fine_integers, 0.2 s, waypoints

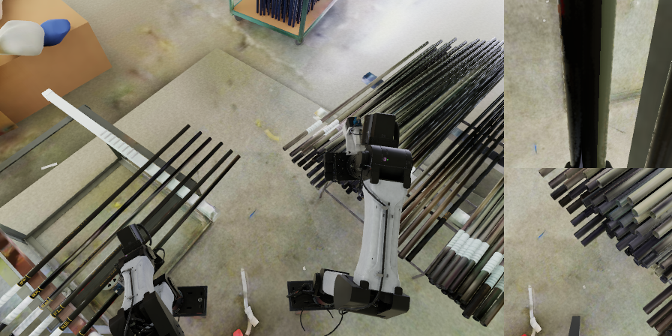R 274 -274 322, 48 -1 -87, -1 -100 1, 95. L 135 332 -2, 22 25 -94, 59 73 34, 17. Camera -100 -19 978, 50 -1 -86, -4 -100 -1
27395,-27393,32166,30340,-99,7835,9460,13458,33157,-235,9970,28038,4797,1727

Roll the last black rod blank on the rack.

27384,-27381,32165,30345,-96,7834,9460,12263,32135,172,10626,29234,808,1041
